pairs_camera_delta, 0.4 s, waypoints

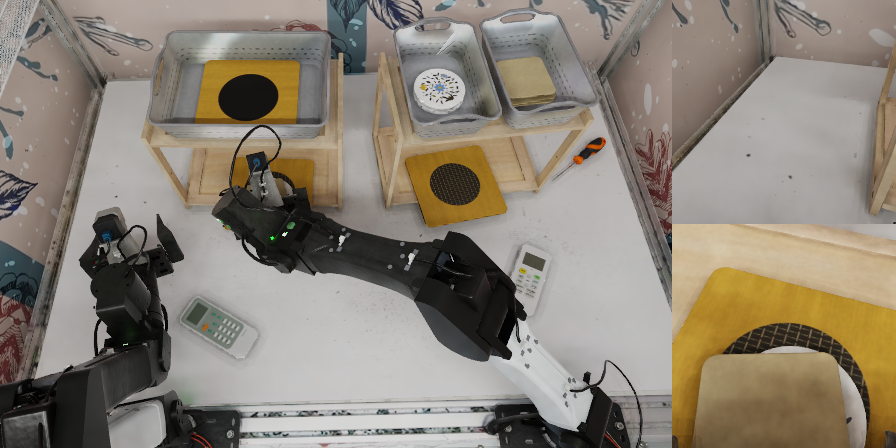R -123 -41 854, -18 -40 90, 97 -23 9, 91. L -343 10 773, -35 -73 58, 94 -30 19, 93. Camera 808, 0 -44 -90

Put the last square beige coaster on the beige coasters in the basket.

R: position x=-6 y=-1 z=+9 rotation rx=+0.0 ry=-1.2 rz=-0.6 grip=+1 | L: position x=+0 y=+0 z=+0 rotation rx=+0.1 ry=-0.1 rz=+0.0
